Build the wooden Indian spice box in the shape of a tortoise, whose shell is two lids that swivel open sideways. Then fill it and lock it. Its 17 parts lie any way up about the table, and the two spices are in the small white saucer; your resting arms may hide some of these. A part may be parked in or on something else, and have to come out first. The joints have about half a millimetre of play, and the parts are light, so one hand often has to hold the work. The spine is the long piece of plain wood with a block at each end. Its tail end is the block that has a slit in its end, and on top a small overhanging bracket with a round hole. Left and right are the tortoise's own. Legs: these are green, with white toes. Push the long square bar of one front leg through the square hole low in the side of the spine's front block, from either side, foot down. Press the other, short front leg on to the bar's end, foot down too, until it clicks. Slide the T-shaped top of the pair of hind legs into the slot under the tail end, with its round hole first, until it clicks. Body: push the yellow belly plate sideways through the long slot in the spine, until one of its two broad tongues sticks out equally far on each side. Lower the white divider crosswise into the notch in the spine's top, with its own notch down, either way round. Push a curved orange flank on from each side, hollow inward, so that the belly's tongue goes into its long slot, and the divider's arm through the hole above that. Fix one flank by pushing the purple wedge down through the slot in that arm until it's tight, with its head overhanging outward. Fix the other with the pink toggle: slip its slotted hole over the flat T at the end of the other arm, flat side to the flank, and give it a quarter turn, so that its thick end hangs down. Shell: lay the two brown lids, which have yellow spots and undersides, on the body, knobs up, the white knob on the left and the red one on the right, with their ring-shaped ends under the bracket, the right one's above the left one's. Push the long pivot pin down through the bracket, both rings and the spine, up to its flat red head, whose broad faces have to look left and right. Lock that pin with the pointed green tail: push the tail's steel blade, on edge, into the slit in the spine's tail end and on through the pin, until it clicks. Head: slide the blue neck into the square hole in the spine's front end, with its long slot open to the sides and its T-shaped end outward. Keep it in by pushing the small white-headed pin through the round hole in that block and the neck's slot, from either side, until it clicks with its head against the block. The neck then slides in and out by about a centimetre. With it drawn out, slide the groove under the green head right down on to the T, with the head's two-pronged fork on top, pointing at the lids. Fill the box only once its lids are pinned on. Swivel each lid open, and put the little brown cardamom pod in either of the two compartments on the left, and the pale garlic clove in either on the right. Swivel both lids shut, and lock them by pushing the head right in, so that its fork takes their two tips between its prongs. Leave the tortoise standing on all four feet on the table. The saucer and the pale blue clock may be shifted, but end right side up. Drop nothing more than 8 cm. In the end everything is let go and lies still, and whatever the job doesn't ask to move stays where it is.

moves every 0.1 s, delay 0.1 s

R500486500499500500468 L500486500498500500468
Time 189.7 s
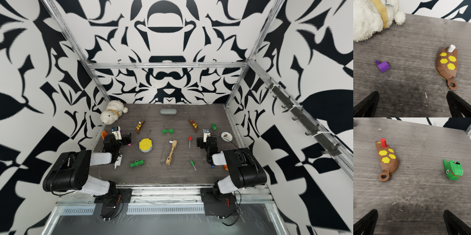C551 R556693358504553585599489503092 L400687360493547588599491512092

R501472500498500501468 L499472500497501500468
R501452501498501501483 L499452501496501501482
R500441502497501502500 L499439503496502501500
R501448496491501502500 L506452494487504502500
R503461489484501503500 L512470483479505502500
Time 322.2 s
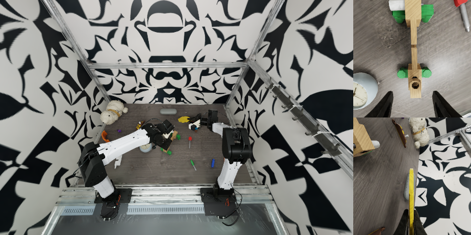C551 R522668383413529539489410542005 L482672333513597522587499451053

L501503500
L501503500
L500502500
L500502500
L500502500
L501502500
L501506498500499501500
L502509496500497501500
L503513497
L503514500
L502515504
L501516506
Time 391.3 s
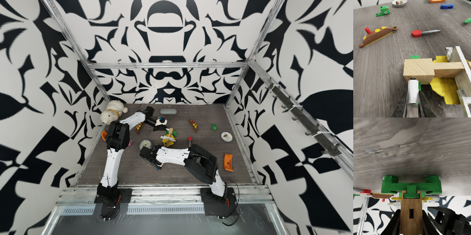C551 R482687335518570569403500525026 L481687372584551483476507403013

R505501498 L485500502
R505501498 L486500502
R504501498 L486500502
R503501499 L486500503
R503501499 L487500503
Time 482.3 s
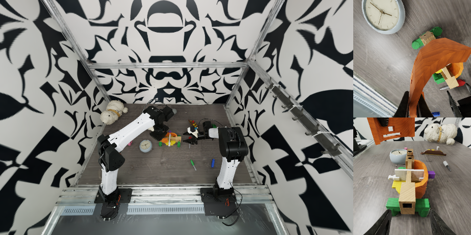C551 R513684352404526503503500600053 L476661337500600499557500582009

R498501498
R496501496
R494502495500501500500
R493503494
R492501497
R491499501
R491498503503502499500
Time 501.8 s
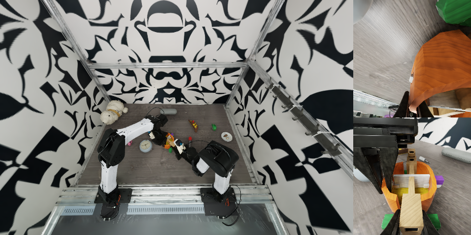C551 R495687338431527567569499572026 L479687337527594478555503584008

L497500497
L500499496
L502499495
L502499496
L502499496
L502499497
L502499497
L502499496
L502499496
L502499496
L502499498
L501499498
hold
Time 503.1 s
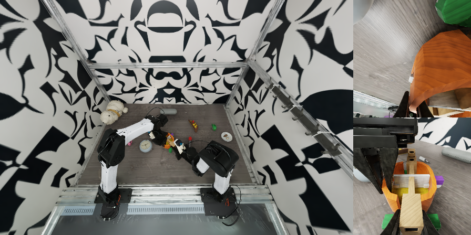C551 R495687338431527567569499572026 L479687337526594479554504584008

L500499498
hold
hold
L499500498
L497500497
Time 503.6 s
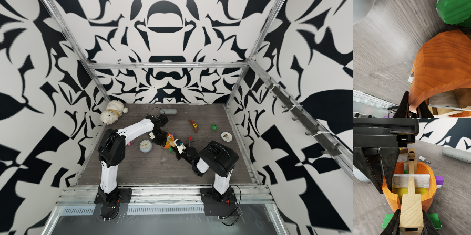C551 R495687338431527567569499572026 L479687337525594479554505584008

L496500496
L496500494
L495500492
L494500491
L494499491
L494499491
L495499491
L495499491
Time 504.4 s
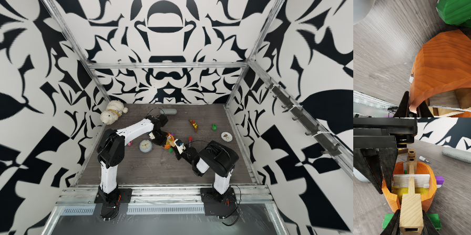C551 R495687338431527567569499572026 L479687337526595480554503584009

L495499491
L495499491
L495499491
L496499493
R501500502 L497499495
R502500502 L498499496
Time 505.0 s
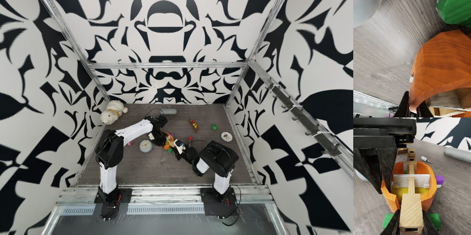C551 R494687337429527565568499573026 L478687336526594480554503584009

R502500502 L498499496
R502500502 L498499496
R502500502 L498499497
R502500502 L499499498
R502500502
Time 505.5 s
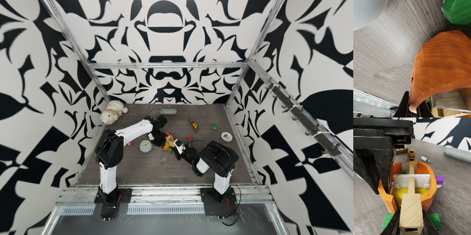C551 R494687337429527565568499573026 L477687334524594477554507584009

R502500502 L503497504
R502500502 L504497506503500498492
R502500502 L504497506503500498492
R502500502 L503497506504500497492
R501500502 L502496505504500497492
L501496504505500497492
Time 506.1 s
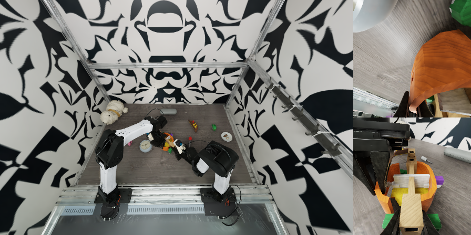C551 R494687337429527565568499573026 L477687334524594477554506584009

L499497501504499497492
L498499501503499498492
hold
L500501503
L499502502
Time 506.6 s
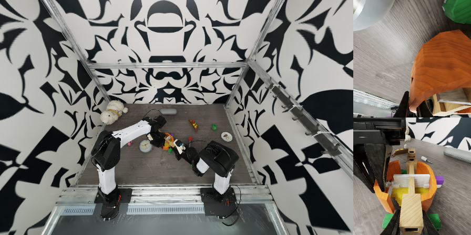C551 R494687337429527565568499573026 L477686334527594481554501584009

L499502502
hold
hold
hold
hold
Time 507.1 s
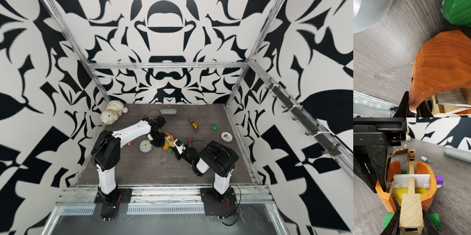C551 R494687337429527565568500573026 L477686334527594482554501584009

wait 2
L501500500
L502500500499501500492
L503500501
L504500502
L505500503499500501492
L506500504
L506502504
L506504503497501502492
R499500498 L507505503497501502492
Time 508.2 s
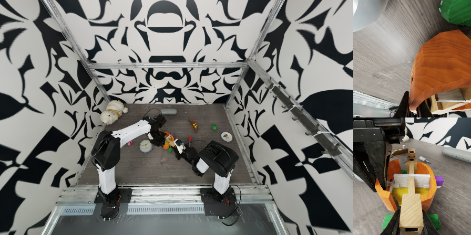C551 R495686338431527567570500572026 L477685336527595483554500584009

R499500498 L507505503497501502492
R499500498 L506504502
R498500497 L506504502
R498500497 L506504502
R499500498 L506504502
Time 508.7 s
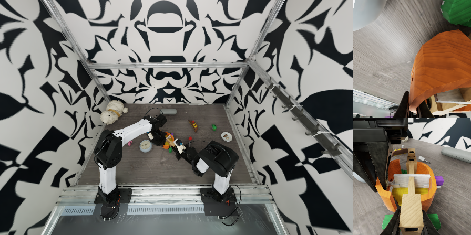C551 R495687338431527567570500572026 L477685336526595481554502584009

L506504502499500500514
R499500498 L505504503
R498500498 L504504502
R499500498 L502505499498500500489
L500506497498500501488
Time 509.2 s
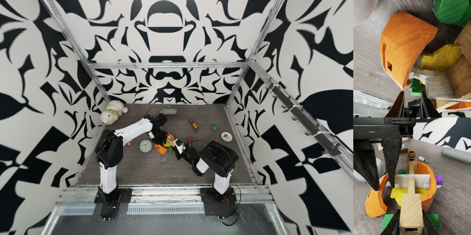C551 R495687338431527567569499572026 L479685337527595481554501584017

L500504497498500501493
R499500498 L499502498
R499500498 L499500498
hold
L499500498501500503500
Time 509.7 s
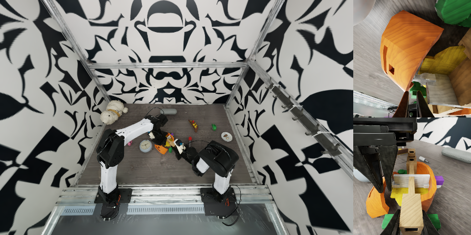C551 R495687338431527567569499572026 L479686337526595481554502584009

L499500499503500506500
L498501499505500509500
L496500501507500512500
L494500503508500513500
L493500504509499514500
L492500504509499515500
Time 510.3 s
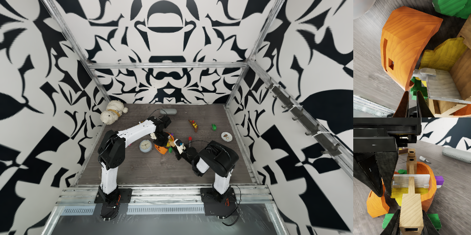C551 R495687338430527567569499572026 L480686336518597486555502584009

L491501504509499516500
L491501505509499515500
L490501505508499514500
L490500504506499510500
L490499504504499507500
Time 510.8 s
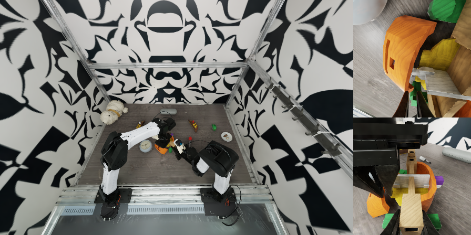C551 R495687338430527566569499572026 L480687336504600495555502584009

L491499504502499505500
L492499503502499504500
L493499503501499503490
L495499502501500503490
L497499501
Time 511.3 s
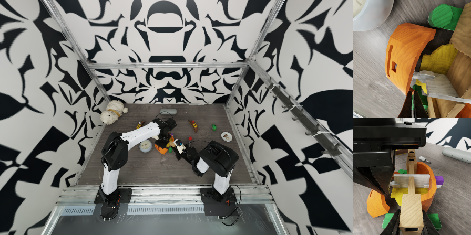C551 R495687338430527566569499572026 L479687337500600497554503584000

hold
hold
hold
L501501501
L503500502
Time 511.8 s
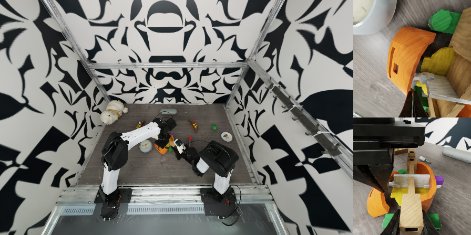C551 R495687338430527566569499573026 L478686337498600497554504584000

L503500503
L503500503
L503500503
L503500503
L502499502
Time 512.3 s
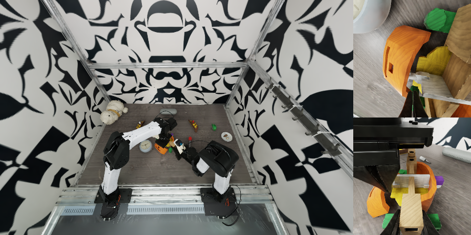C551 R495687338430527566569499573026 L479686338498600498554503584000

L501500500
hold
hold
hold
L500485499
L499471500501500499500
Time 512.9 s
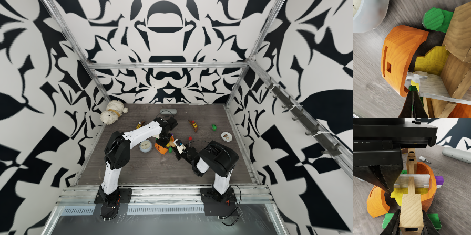C551 R495687338430527566569499573026 L480686339498600497554504584000

L493468499508503497540
L486473496514505495540
L484481493520507493540
L492482499526508490532
L501488503529508488524
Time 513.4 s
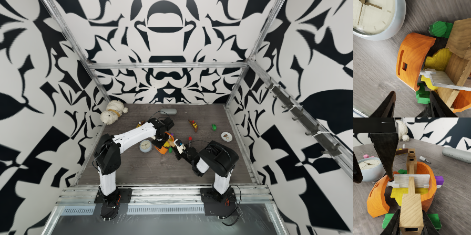C551 R495687338430527566569499573026 L473680334500600508557494582061

L504493504530508487509
L504496505531507486500
L503495505532506485500
L505494505532505484500
L507493506530504484500
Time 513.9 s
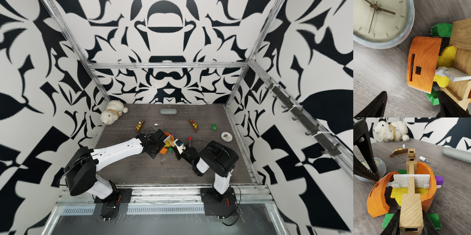C551 R495687338430527566569499573026 L469684329509594532563470572069

L510490509526503485500
L513490513521501487500
L515490514517501488500
L513492512514501490500
L511494509512501491500
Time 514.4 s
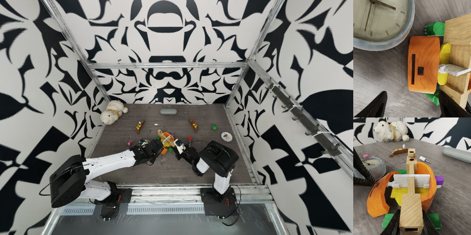C551 R495687338430527566569499573026 L469688328519584550560450562069

L510494507511501492500
L510495507511501493500
L509495506510501493500
L507494506508501494500
L506493506507500495500
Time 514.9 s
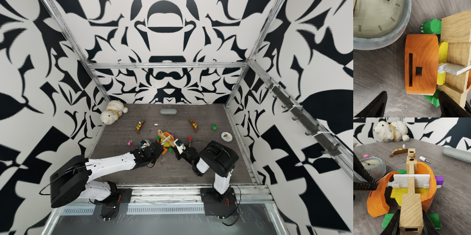C551 R495687338430527566569499573026 L471689328522581555559444558069

L506492506506500496500
L505493505505500496500
L504494504505501496500
L503495503504501497500
L502495502503501498500
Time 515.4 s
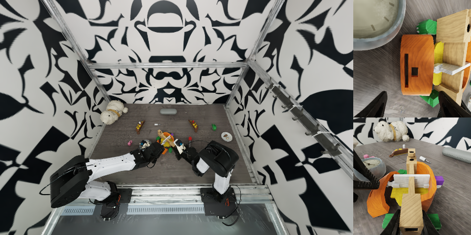C551 R495687338430527566569499573026 L471689329524578557558441557069

L503493502503501498500
L502494501
L501496500
hold
hold
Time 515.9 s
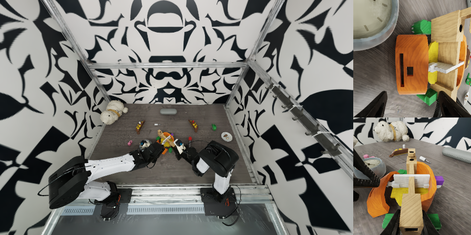C551 R495687338430527566569499573026 L472687330526576559557438554069

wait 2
L500504502
L501507504500499500500
L502510506
L502513507
L502515507
L502515507
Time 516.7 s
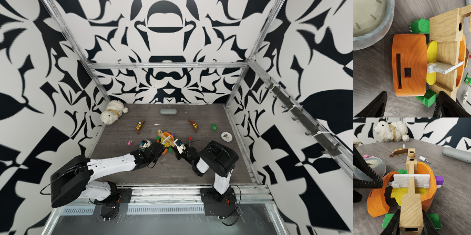C551 R495687338430527566569499573026 L473689331526575560557437554069

L501512507
L501512507
L501512508
L502511507
L501510505
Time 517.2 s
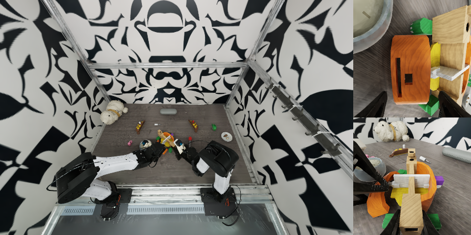C551 R495687338430527566569499573026 L474691333525575561557438554069

L502507504
L502506503
L501506503
L500506502
L501506502
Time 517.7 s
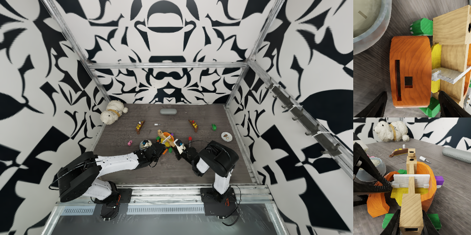C551 R495687338430527566569499573026 L474692333525575561557437554069

L501505502
L502502501
L503499502500500499460
L503499501500500500460
L502499501500500500460
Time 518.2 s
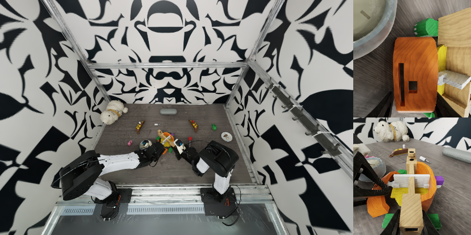C551 R495687338430527566569499573026 L475692335526575561556437554047

L498503497498500502460
L498502498499500501460
L498502498499500501460
L499501498
L499501498
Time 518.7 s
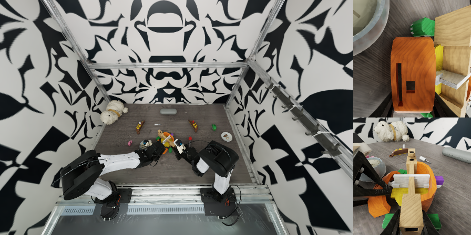C551 R495687338430527566569499573026 L474693334525576560557438554047

L499501498
hold
hold
L499489499
L499478499
L492465500
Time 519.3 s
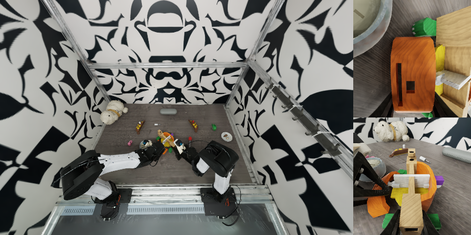C551 R495687338430527566569499573026 L473693333524577559558440555047

L487454503
L487459505
L476470504
L467480501
L470486499
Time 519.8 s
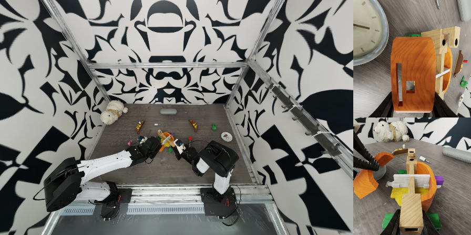C551 R495687338430527566569499573026 L467680335524577560556439556047

L470498496
L473510494500503501490
R500491500 L479511496
R500482500 L491502500503502499490
R501482498500507500490 L500497501503502498490
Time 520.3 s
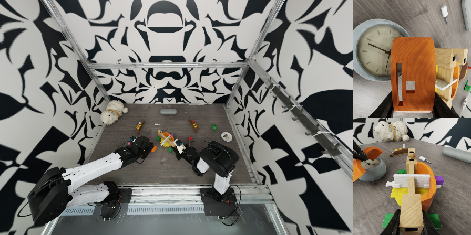C551 R495686338430529566569499573026 L456681333523578558557441557047

R501483498501513501490 L501496502503502498490
R502485501502519503490 L506493507503503493490
R506486505503524504490 L511489511502504489490
R509486508503527504490 L519484518502506483490
R512485510503530504490 L527481522503508479490
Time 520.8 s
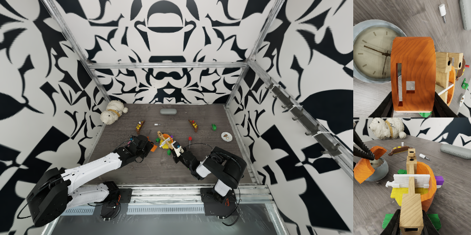C551 R492685332438531572575499566026 L457681335527577558555438556047

R515481514504532504490 L534478526504510476490
R517478517504534503490 L539476528505512474490
R518475518504535503490 L540474528506514473490
R518472517504535504490 L540469530508514473490
R516470516505535505490 L538464531510514472490
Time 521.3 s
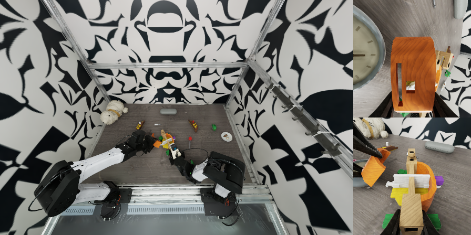C551 R492684331458533585589497545026 L465679342550569552544428553047

R514468515506534506490 L537461530512515472490
R513466515507534506490 L533462527513515473490
R513465514507533506490 L531462524513516474490
R513466513507533506490 L527462521514517474490
R514468511507533505490 L524461520515518475490
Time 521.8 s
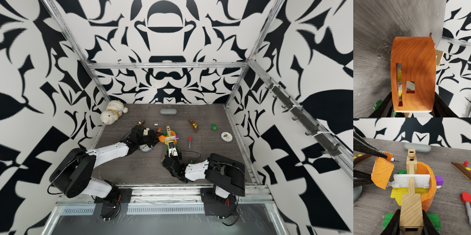C551 R492679333485533593599496517026 L474675350574550546530415544047

R515472510507531503490 L519463516516519476490
R516477508507530501490 L517464513517520477490
R518480507507526499490 L513467508518521479490
R518480506508522498490 L510470504519522480490
R518480505509517498490 L506474500520522482490
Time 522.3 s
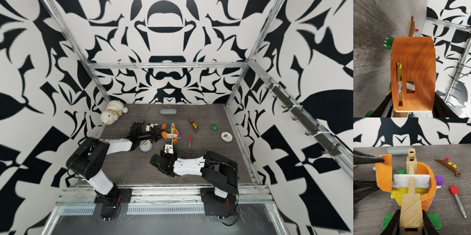C551 R492675336509536593599500490026 L478672355590527533516406531047

R516479504511513498490 L503478496520523484490
R513479505511510498490 L502486492521523486490
R510477506512508498490 L501491490520522488490
R506476507512507498490 L501492490518518490490
R505475507513506499490 L504491490515513493490
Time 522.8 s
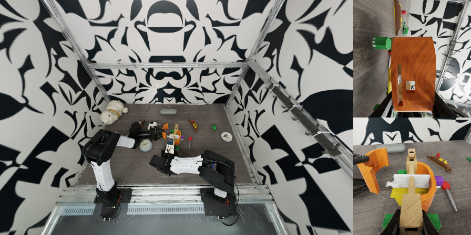C551 R495676335517537591598499482026 L479673354599507512505401515047

R505477507512506499490 L507488492514509494490
R506481505510505498490 L509489494512507495490
R505484504508504498490 L509493495510506496490
R505488503506503498490 L510497495508505497490
R505493502504502498490 L510497494507505497490
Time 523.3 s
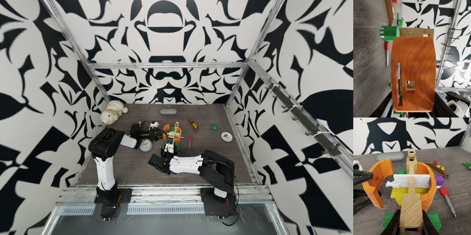C551 R495671336520530593598500479026 L480672353600503506502400506047

R504497501502501499490 L509497496506504498490
R502499500 L506496498506503498490
L504495499505502498490
L503495500505502498490
L503496500505502498490
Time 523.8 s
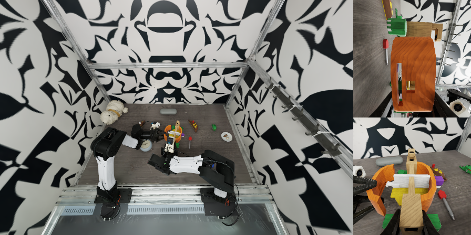C551 R495669337522527594597501477026 L482672351600502503502400504047

L503496500504501498490
L503496499504501499490
L502497499
L501498500
hold
